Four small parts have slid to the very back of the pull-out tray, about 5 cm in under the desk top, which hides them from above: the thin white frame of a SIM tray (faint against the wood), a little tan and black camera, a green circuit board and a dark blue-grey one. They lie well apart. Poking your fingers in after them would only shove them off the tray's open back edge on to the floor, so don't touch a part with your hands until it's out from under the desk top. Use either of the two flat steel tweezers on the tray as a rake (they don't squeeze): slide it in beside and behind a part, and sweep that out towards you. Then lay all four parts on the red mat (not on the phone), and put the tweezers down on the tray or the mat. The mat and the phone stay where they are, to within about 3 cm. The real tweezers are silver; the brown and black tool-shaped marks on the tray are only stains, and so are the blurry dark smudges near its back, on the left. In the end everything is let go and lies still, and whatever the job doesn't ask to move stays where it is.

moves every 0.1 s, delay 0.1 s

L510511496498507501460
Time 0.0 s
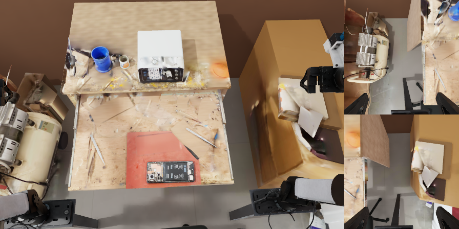C563 R608652351498590544600500504095 L384653335498590544600499507095

L519522492496513502460
L519521491496513503460
L522518490498514504460
L523517491500514504460
L528524488499516504479
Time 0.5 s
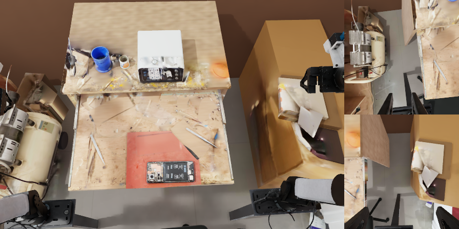C563 R608652351498590544600500504095 L392663331503593536600500492010

L519516492500511503495
L518515493500511504500
L520517493500511504500
L528524489498514504500
L519517491499510503500
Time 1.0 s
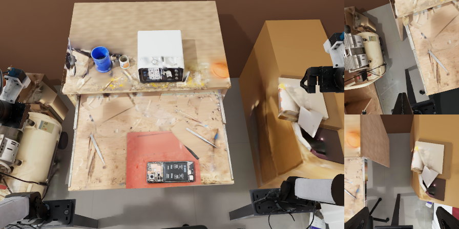C563 R608652351498590544600500504095 L402673327506595530596502473002

L518516493500509503500
L521518493500510503500
L527524489498513503500
L519517492499509502500
L518517493500508501500
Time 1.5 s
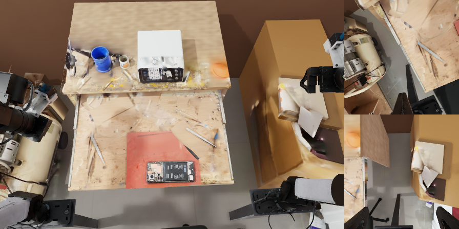C563 R608652351498590544600500504095 L412683322508597524590503456002

L521519493500509502500
L527525489498512502500
L520517493499508501500
L519518494499507501500
L521522494498508502500
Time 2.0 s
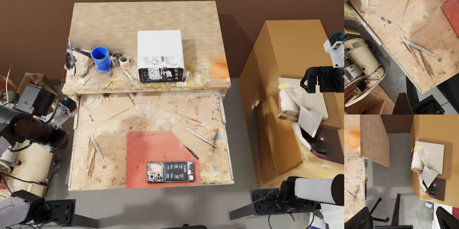C563 R608652351498590544600500504095 L420691319510597520583503444002

L526530490496512503500
L519523493497508502500
L518523495498508502500
L520525495498509501500
L525532491496512502500
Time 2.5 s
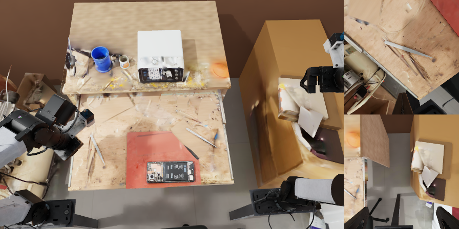C563 R608652351498590544600500504095 L429701315509599514573503432002

L518524493497508502500
L516522496498508501500
L514521497499508500500
L513525495497509501500
L512523494497509502500
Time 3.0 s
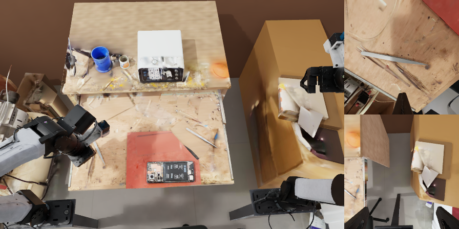C563 R608652351498590544600500504095 L435712312507599509564502423002

L511517496498508501500
L509514497499506500500
L505512497499504499500
L503512497
L503511496
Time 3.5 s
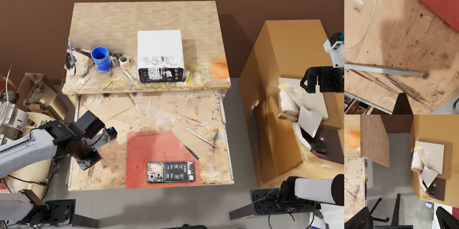C563 R608652351498590544600500504095 L438717312507599508560502420002

L504511496
L504511496
L503509496
L502506496
L501503496
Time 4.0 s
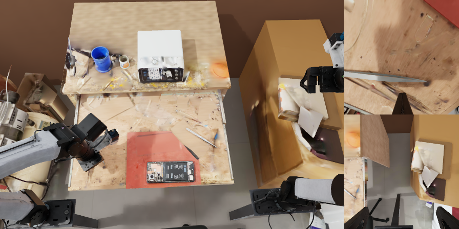C563 R608652351498590544600500504095 L439720312507599508559502419002

L501502495
L500503494497501501500
L500503495497501501500
L499502496
L499500497
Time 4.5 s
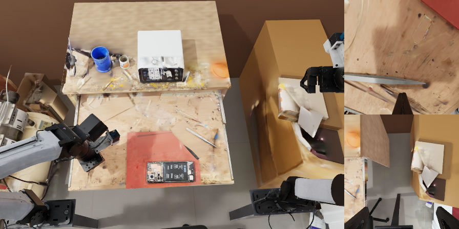C563 R608652351498590544600500504095 L439721311507600507558501419002

L499499498
hold
hold
hold
hold
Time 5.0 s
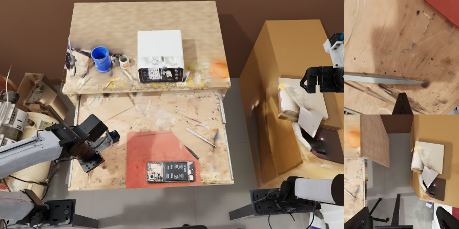C563 R608652351498590544600500504095 L439721311507600506558501419002

hold
L500502501
L499505501
L499507500
L498509499
L501509502
L504510504
L512507509501503500500
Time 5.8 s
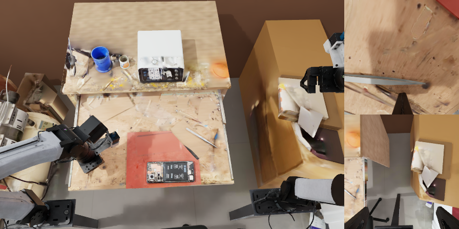C563 R608652351498590544600500504095 L439723310506600505558500419002

L519505514502506500500
L525503521502508499500
L528503527502509499500
L500500500500500500500
L500500500500500500500
